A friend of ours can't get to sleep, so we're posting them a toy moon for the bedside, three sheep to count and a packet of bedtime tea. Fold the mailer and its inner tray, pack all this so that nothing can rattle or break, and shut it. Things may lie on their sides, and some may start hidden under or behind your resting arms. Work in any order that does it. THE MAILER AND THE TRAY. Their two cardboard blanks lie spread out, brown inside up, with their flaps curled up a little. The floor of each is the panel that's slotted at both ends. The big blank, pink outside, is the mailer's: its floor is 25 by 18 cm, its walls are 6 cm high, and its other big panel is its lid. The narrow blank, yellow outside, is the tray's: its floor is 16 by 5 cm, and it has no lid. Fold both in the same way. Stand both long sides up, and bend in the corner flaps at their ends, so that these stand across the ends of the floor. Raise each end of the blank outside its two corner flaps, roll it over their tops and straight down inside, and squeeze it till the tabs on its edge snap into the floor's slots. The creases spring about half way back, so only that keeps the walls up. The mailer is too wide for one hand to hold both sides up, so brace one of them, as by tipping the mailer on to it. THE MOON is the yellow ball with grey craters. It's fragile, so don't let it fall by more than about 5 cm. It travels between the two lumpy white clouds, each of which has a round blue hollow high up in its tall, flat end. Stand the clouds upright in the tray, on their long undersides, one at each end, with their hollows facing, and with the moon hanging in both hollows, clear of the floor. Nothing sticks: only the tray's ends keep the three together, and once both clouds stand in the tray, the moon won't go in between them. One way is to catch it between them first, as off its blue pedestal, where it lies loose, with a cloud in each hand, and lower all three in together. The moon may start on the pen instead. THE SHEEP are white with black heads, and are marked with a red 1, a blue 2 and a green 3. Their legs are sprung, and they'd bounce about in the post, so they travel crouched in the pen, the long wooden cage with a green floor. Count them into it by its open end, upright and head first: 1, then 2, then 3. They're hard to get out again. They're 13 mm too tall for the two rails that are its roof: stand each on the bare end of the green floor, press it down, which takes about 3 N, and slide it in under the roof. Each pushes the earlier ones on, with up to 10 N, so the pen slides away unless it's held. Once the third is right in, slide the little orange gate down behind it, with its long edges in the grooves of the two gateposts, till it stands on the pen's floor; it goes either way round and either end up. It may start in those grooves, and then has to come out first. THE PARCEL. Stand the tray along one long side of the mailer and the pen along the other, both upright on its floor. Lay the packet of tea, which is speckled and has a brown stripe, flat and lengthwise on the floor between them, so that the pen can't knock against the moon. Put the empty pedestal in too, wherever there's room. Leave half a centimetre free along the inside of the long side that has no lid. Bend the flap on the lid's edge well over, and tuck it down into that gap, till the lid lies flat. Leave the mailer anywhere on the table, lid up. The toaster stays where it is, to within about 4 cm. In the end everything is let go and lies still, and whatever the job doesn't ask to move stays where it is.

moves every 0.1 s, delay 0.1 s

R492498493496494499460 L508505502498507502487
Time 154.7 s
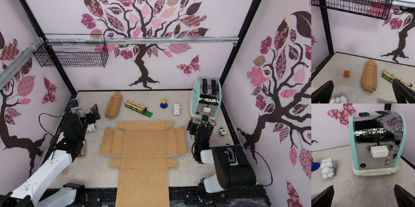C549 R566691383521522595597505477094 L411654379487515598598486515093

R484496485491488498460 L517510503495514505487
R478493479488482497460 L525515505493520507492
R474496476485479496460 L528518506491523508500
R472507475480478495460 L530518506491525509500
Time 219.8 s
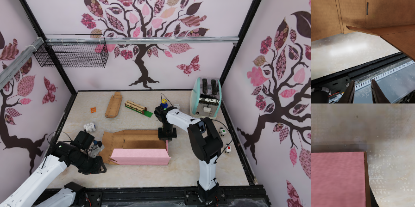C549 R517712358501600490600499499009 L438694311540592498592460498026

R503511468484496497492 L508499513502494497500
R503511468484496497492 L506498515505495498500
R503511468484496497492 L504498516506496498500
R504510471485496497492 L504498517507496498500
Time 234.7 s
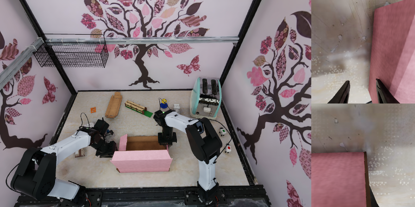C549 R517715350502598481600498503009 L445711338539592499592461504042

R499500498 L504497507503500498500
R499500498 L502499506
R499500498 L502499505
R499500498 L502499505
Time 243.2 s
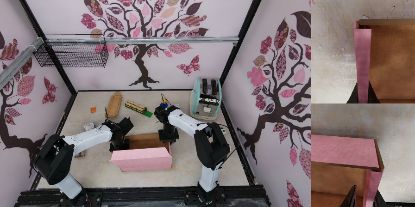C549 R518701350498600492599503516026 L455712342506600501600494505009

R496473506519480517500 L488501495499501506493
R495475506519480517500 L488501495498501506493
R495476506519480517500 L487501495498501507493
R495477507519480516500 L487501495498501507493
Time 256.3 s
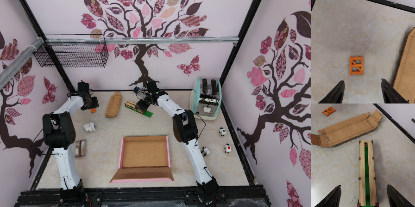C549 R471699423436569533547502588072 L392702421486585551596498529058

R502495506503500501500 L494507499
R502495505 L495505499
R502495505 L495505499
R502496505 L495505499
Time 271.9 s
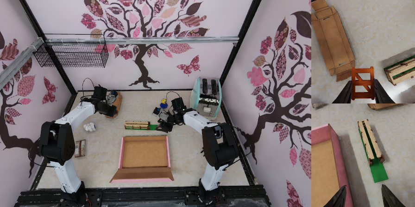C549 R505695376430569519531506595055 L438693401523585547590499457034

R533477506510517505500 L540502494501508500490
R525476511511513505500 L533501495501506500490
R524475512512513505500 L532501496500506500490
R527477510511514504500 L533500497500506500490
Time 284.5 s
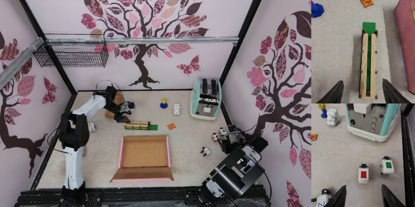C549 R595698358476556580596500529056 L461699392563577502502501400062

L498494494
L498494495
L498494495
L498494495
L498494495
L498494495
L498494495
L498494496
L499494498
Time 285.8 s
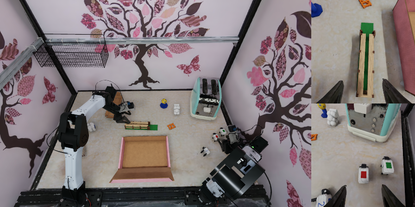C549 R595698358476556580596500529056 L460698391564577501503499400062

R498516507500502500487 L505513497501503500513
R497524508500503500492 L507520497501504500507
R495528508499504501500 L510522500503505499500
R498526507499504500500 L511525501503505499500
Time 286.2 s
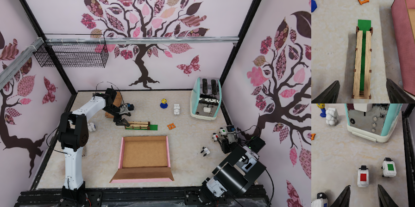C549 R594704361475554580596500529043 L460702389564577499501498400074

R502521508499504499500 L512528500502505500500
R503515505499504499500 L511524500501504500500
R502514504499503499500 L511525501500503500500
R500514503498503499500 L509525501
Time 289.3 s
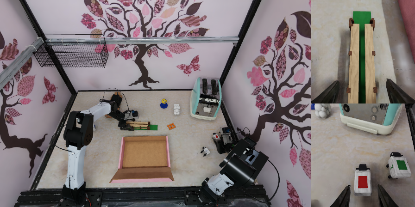C549 R594712364479556580597500526043 L465714389564577497497499400074

hold
hold
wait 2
R500499500501500500467 L499499501501500500460
R500499500501500500467 L499499501501500500460
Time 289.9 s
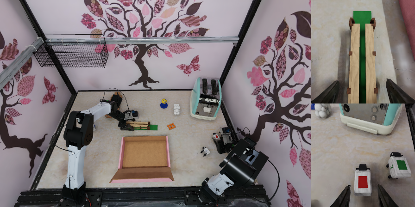C549 R594712364479556580597500526032 L465714389564577498497499400062

R500499500501500500479 L499499501500500500460
R500498500500500500488 L499499501500500500479
R500499500500500500488 L499499501500500500483
R500499500500500500488 L499499501500500500483
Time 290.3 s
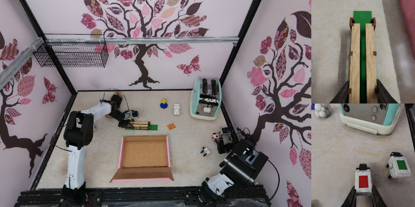C549 R594711364479556581597499526023 L465714389564577498497499400039

L499499501501501500483
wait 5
L500499502
L500499502
L500499501
L500499502
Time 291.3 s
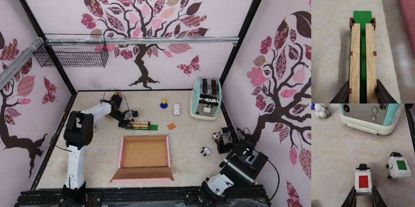C549 R594712364479556580597500526023 L465714389564577498496500400039

L500499502
L500499502
L500499502
L500498502
L500499502
L500499502
L500499502
L500499502
L500499502
L500499502
L500499501
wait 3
R498484500
R496470499 L500500500
R495457499 L499500500
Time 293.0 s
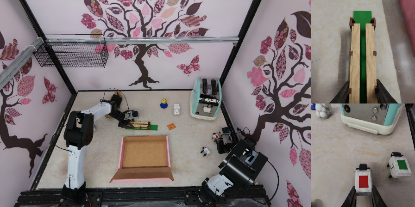C549 R593705364480555581597497526023 L465714389564577498496500400039

R496469498
R485479498497496504490
R474485499495493505490
R476488500496493504490
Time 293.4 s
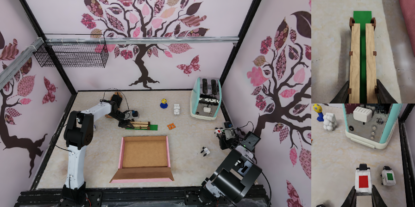C549 R589696365476554580595497530023 L465714389564577498496500400039

R471491504498490502490
R466499507498487502490
R463503508498486502490
R463503510499485501490
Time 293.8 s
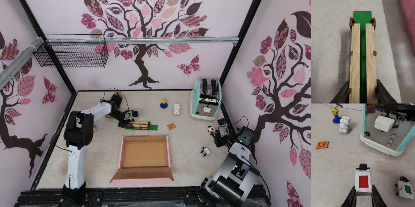C549 R579694366466555576591499541023 L465714389564577498496500400039

R463502512500484501490
R466502512500485501490
R465503513500484501490
R463502514501483500490
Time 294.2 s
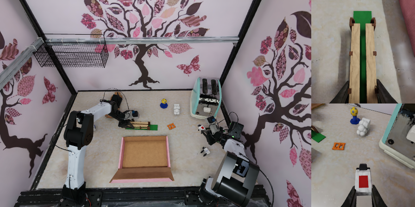C549 R565695370453556568582500557023 L465714389564577498496500400039

R464502514501484500490
R463501514502483500490
R463501515502483500490
R465501515502484500490
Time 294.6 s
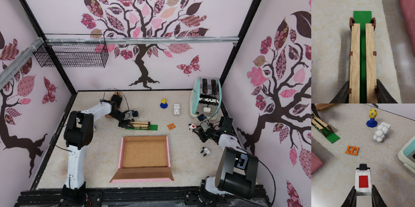C549 R554696373443557559572501570023 L465714389564577498496500400039

R463501515502483501490
R462502515502483501490
R464501514502483501490
R462502513502483501490
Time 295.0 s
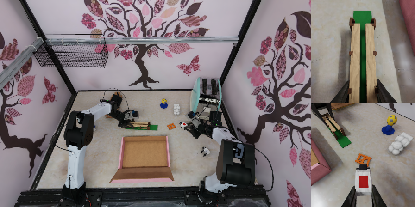C549 R540696378433557547557500582023 L465714389564577498496500400039

R461502513502482502490
R463503511501483502490
R461504510500482502490
R460505509499482502490
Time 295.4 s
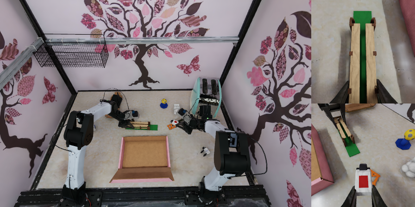C549 R528696382426557536542498591023 L465714389564577498496500400039

R462505508499482502490
R461507507499482502490
R461508506498481502490
R463507505498482502490
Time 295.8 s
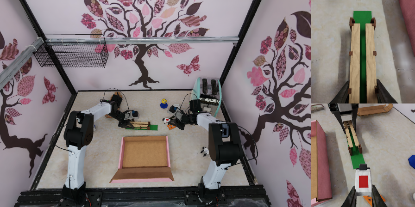C549 R517696386421557524527497596023 L465714389564577498496500400039

R463510504497481502490
R467512501497482502490
R475512499496485502490
R484519495496490502490
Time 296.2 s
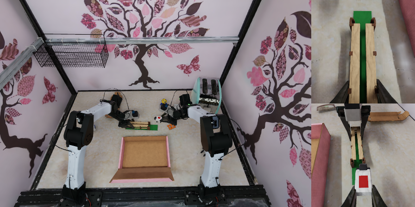C549 R506697390418557511510496599023 L465714389564577498496500400039

R491523494496494502490
R494525496496496502490
R495522497497497502490
R496520497497498502490
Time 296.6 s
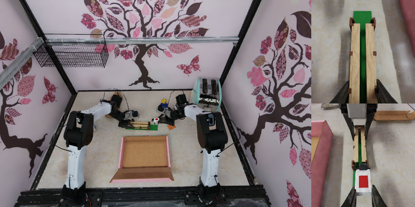C549 R504701389418557507507498600023 L465714389564577498496500400039

R497518497498498502490
R498521496497498502490
R498524494496498502490
R498525493496498502490
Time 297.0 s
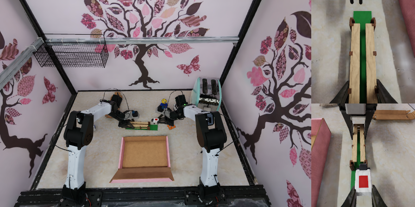C549 R503704390418557508507497600023 L465714389564577498496500400039

R498523494496498502490
R498520494497498502490
R498516495497498502490
R498514494497498502490
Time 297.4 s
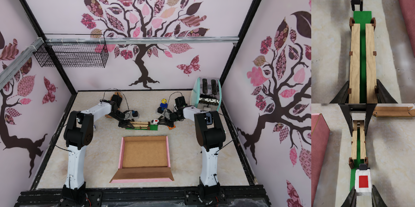C549 R503706390418557508507496600023 L465714389564577498496500400039

R498514494497498502490
R498514493496498502490
R499514493496498502490
R499514493496498502490
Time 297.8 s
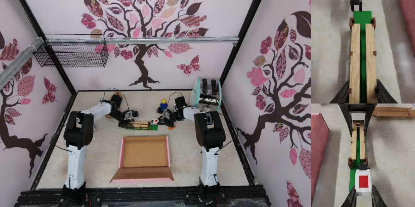C549 R503706390418557508507496600023 L465714389564577498496500400039

R499514493496498502490
R499514493495498502490
R499514493495498502490
R499514493495498502490
R499513493496498502490
R499513493496498502490
R499512493496499501490
R499509494497499501490
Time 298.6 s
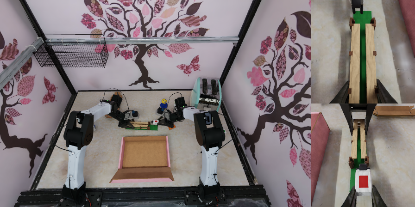C549 R503707390418556507507497600023 L465714389564577498496500400039

R499508495497499501490
R499508495498499501490
R499508495498499501490
R499508495498499501490
R499507496498499501490
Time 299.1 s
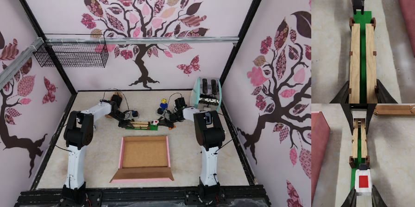C549 R503707389418556507507497600023 L465714389564577498496500400039

R499507496498499501490
R499506496
R499506496
R499506496498499501490
R499506496
R499506497
R499509495497498502490
R498511493496498502490
R498512492495498502490
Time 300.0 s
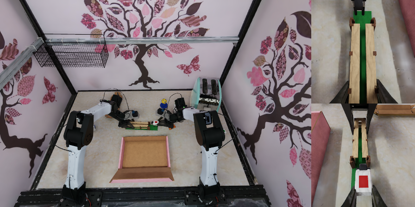C549 R503708389417556506506499600023 L465714389564577498496500400039

R499510493496498502490
R499507494497498502490
R500503497499499501490
R501499500500500500490
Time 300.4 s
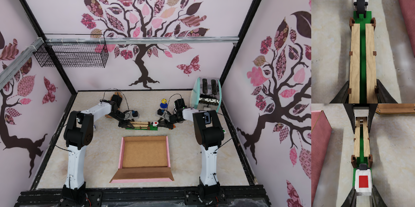C549 R503709388417555505505500600023 L465714389564577498496500400039

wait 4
R500503499
R500508497
R501513497499500499490
R502517496499500498490
R502518497498501497490
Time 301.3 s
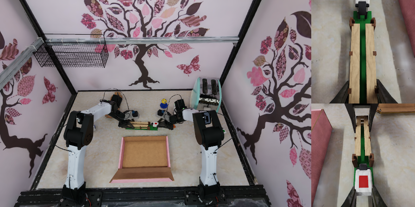C549 R503711388417555505505500600023 L465714389564577498496500400039

R502521497498501497490
R503521498498501497490
R503523497497501496490
R504524497496501495490
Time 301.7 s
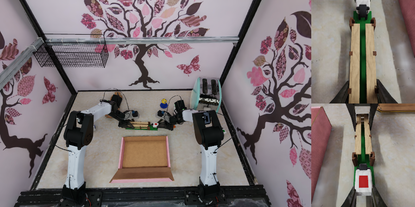C549 R503712387417555505505500600023 L465714389564577498496500400039

R504525496496501495490
R505524496496501495490
R505522496496502495490
R505521496497502495490
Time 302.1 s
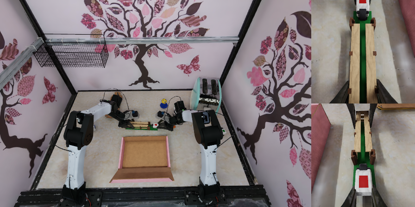C549 R503714387417556504505500600023 L465714389564577498496500400039

R505520496497501495490
R505519496497501495490
R505519496496501495490
R505519496496502495490
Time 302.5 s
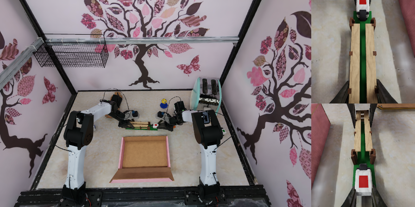C549 R503714387417556504505500600023 L465714389564577498496500400039

R505519496496502495490
R505519496496502495490
R505519496496501495490
R505519496496501495490
R505517496496501495490
R504515497497502495490
R504515497497502495490
R504515496497501495490
R505515496497501495490
R505514496496501495490
R504514496497502495490
R505514497497502495490
R504514497497501495490
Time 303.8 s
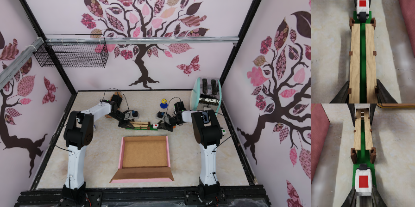C549 R503715387417556505505500600023 L465714389564577498496500400039

R504514496497501495490
R504513497497501495490
R504514497497502495490
R504514497497502495490
R504514497497501495490
R505514496496501495490
R502513496496501496490
R499512497497502496490
R495512497497501496490
R491512497497501496490
R488511497497501497490
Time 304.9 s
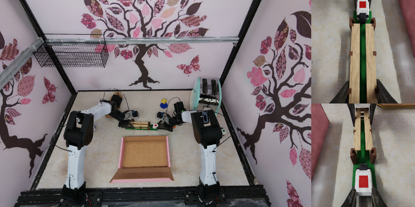C549 R501715387417556504505500600023 L465714389564577498496500400039

R487511497497501497490
R488511498497501497490 L501499500
R489511498497501497490 L502499499500501499490
R491511499497501497490 L502499499
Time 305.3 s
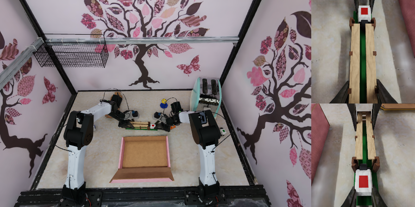C549 R498715387417556504505500600023 L465714389564577498496500400039

R491511499497501498490
R488509497497500498490 L503498500
R488509496497500498490 L504497500
R486508495497499499490 L506497500501501497490
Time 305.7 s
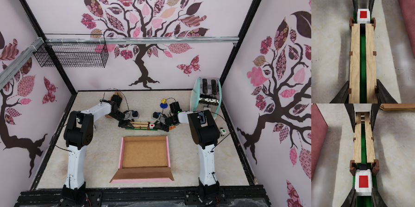C549 R496715387417556505506500600024 L465714389564577498496500400039

R485507495497498499490 L507496501501501497490
R487507494497498499490 L509495501501502496490
R488507494496498499490 L510494501501502496490
R488507493496498500490 L511494501502502495490
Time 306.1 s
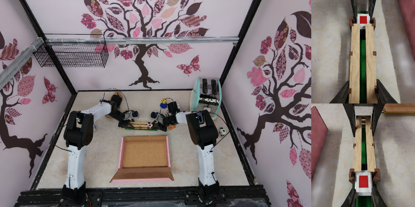C549 R493715387417556504504499600024 L465714389564577497496500400039

R487507492496498500490 L513493501502502495490
R489507492496498500490 L513493501502502495490
R492507492496499500490 L513493501502502495490
R492507492496499499490 L513493502502502495490
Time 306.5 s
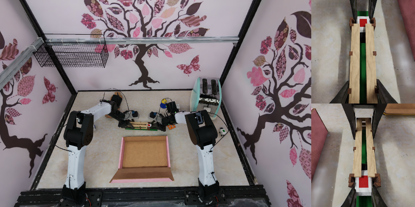C549 R491715387417555504504499600024 L465714389564577497496500400039

R492508492496498499490 L513493501502502495490
R493507492496498499490 L512493502502502495490
R492507492496498499490 L512493502502502495490
R492507492496498499490 L512493501502502495490
R493507492496498500490 L512493502502502495490
R492507492496498500490 L512493501502502495490
R492507492496498499490 L512493502502502495490
R492507492496498499490 L512493501502502495490
R493507492496498499490 L512493502502502495490
R492507492496498499490 L512493502502502495490
R492507492496498499490 L512493501502502495490
R493507492496498499490 L512493502502502495490
R493508492496498499490 L512493502502502495490
R492507492496498499490 L512493502502502495490
R492507492496498499490 L512493501502502495490
R493508492496498499490 L512493502502502495490
R493507492496498499490 L512493501501502495490
R493507492496498499490 L512493501501502495490
R493507492496498499490 L512493501501502495490
R492507492496498500490 L512493501502502495490
R492507492496498499490 L512493501502502495490
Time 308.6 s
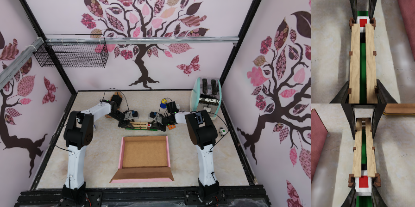C549 R491715387417555504504499600024 L465714389564577497496500400039

R493507492497498500490 L512493501501502495490
R493507492497498500490 L512493500501502495490
R497504496498499500540 L505497501501501498490
R500500500500500500540 L497500502500499500490
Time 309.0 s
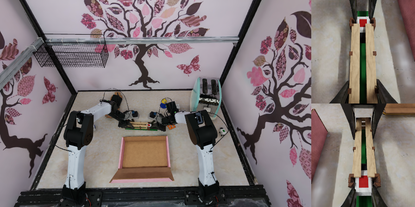C549 R491715387417555504504499600025 L465714389564577497496500400039

R500500500500500500540 L498500502
R500501499500500500540 L498500503
R512492498500500500540 L498500503
R524483498500500500540 L498500503
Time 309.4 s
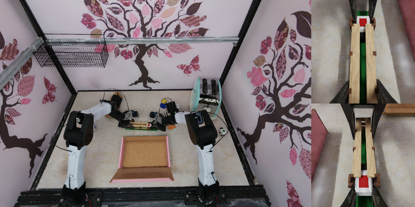C549 R492715387417555504504499600025 L465714389564577497496500400039

R525482498500500500540 L498500503
R524465499502500501530 L498500503
R521450501504499502512 L499500503
R519438501505499503500 L499500503
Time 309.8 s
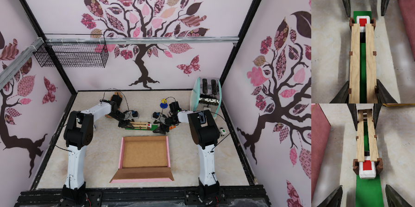C549 R499713385419559501505505600071 L465714389564577497496500400039

R517437502504501503500 L499500502
R517443499501503503500 L499500502
R520455494495509501500 L499500502
R524463491491514499500 L499500503
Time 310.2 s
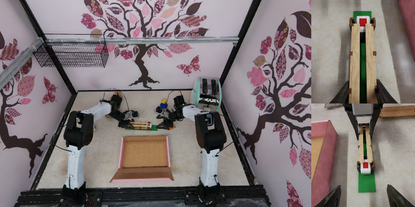C549 R504699385419559504509506599072 L465714389564577497496500400039

R528472490488518498500 L499500502
R532481488486521496500 L499500502
R532489489485522496500 L499500502
R531492489485522495500 L499500502
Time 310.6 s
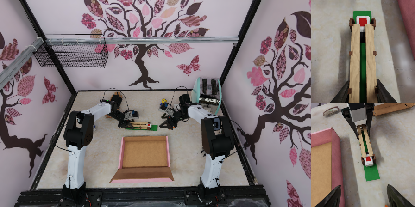C549 R511695381423563509527520594072 L465714389564577497496500400039

R530491491485523495500 L499500502
R530490491486523495500 L499500502
R531490491486523494500 L500500502
R531492491486523494500
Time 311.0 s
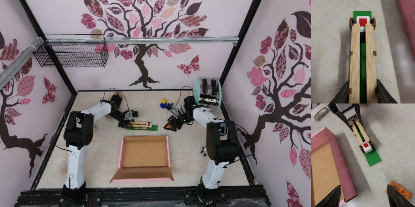C549 R518695378428568513544531584072 L465714389564577497496500400039

R531493490486523494500
R531494489485523494500 L499500502
R531493488485523494500
R531493488486523494500
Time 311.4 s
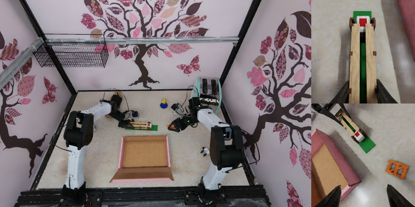C549 R527694374436575515564541565072 L465714389564577497496500400039

R531494487486523494500
R531494486486523494500
R531494487485524494500
R531495486485523494500
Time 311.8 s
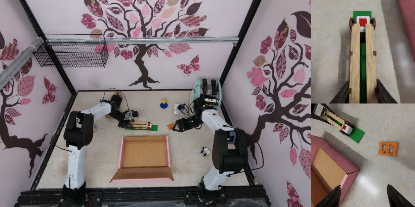C549 R534695370444581515578546543072 L465714389564577497496500400039

R531495486485523493500
R532494486486523493500
R532492487487523493500
R532490488487523493500
